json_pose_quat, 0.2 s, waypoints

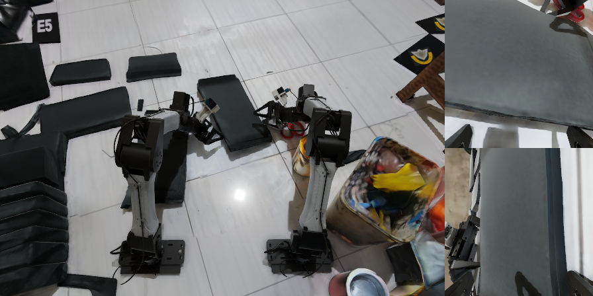R 492 -145 50, 22 88 -43, 17 -47 -87, 92. L 442 38 31, 21 -73 -65, -81 -50 30, 95. Camera -121 9 876, 50 0 -87, -1 -100 0
{"right": {"position": [0.492, -0.145, 0.050], "rotation": [0.516, -0.845, -0.013, -0.139], "gripper": 0.092}, "left": {"position": [0.442, 0.038, 0.031], "rotation": [0.313, 0.820, -0.391, 0.275], "gripper": 0.095}}

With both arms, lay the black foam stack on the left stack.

{"right": {"position": [0.473, -0.122, 0.053], "rotation": [0.540, -0.837, -0.002, -0.092]}, "left": {"position": [0.450, 0.022, 0.073], "rotation": [0.326, 0.796, -0.405, 0.311]}}
